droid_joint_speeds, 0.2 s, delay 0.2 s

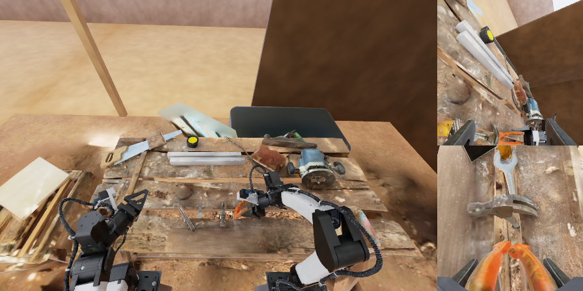R joints 12 96 51 -32 -45 -68, 274 -129 69, 0 72 -69, 100 -6 -6, 65. L joints 11 23 26 -18 32 -60, 240 264 241, 90 -37 -23, 5 -43 90, 68. Camera -42 4 869, 65 -2 -76, 0 -100 3

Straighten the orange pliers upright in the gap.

[0.41, 0.14, 0.36, -0.27, 0.51, 0.21, 0.75, 0.00, 0.00, 0.00, 0.00, 0.00, 0.00, 0.27]
